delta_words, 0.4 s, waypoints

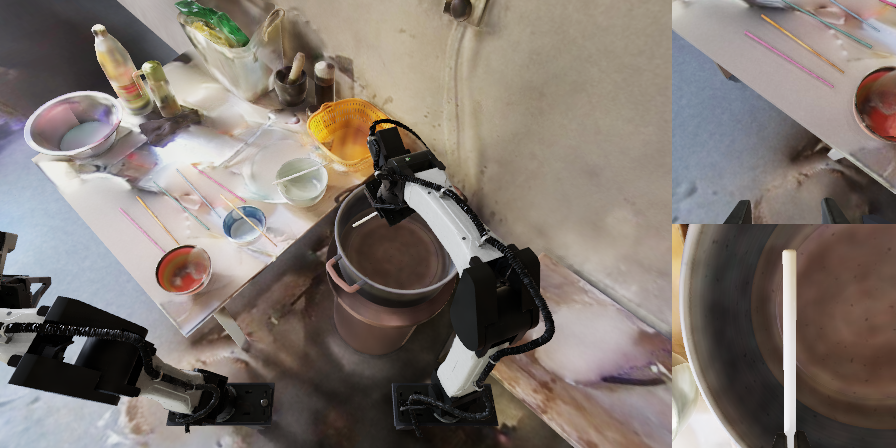R 121 712 475, -2 94 34, 52 30 -80, 4. L -512 625 256, 5 71 70, 100 1 -8, 34. Camera 877, 2 86 52, 100 -2 0

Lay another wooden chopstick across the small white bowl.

R left 60 up 14 away 56 tipaway 9 cw 3 tipleft 5 close 4 L right 0 tipaway 0 open 1
